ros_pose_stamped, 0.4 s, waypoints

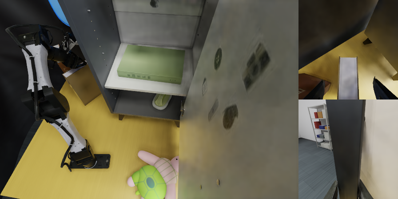R -149 -153 488, -45 90 -1, 90 45 0, 28. L 430 358 299, 51 -46 -73, -66 -75 1, 71. Camera -165 -6 834, 55 2 -84, 0 -100 -2
right_pose: {position: {x: -0.1490, y: -0.1534, z: 0.4882}, orientation: {x: -0.373, y: -0.603, z: -0.371, w: 0.599}}
right_gripper: {position: 0.0282}
left_pose: {position: {x: 0.4299, y: 0.3583, z: 0.2990}, orientation: {x: 0.871, y: -0.328, z: 0.341, w: 0.134}}
left_gripper: {position: 0.0710}

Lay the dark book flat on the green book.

right_pose: {position: {x: -0.1510, y: -0.1537, z: 0.4851}, orientation: {x: -0.372, y: -0.605, z: -0.377, w: 0.595}}
right_gripper: {position: 0.0000}
left_pose: {position: {x: 0.4512, y: 0.3392, z: 0.2510}, orientation: {x: 0.870, y: -0.328, z: 0.340, w: 0.141}}
left_gripper: {position: 0.0723}
